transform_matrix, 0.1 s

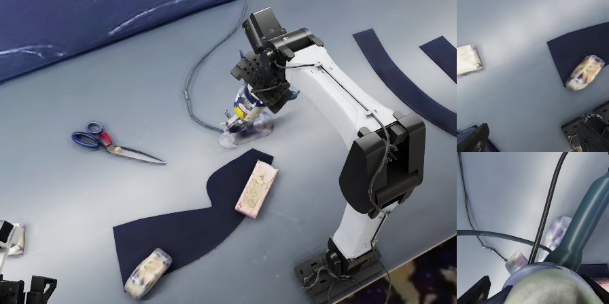R 434 -221 150, 34 1 -94, -85 -41 -32, 94. L 215 338 223, 25 -16 -95, -50 -87 1, 94. Camera 66 25 801, 35 -16 -92, -42 -91 0
right matrix: 0.391 -0.854 0.344 0.434 -0.910 -0.414 0.007 -0.221 0.136 -0.316 -0.939 0.150; gripper: 0.094
left matrix: 0.830 -0.497 0.254 0.215 -0.472 -0.868 -0.155 0.338 0.297 0.009 -0.955 0.223; gripper: 0.094

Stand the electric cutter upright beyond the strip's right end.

right matrix: 0.392 -0.877 0.279 0.425 -0.910 -0.415 -0.025 -0.227 0.138 -0.244 -0.960 0.133; gripper: 0.095
left matrix: 0.830 -0.497 0.253 0.215 -0.471 -0.868 -0.156 0.338 0.297 0.010 -0.955 0.223
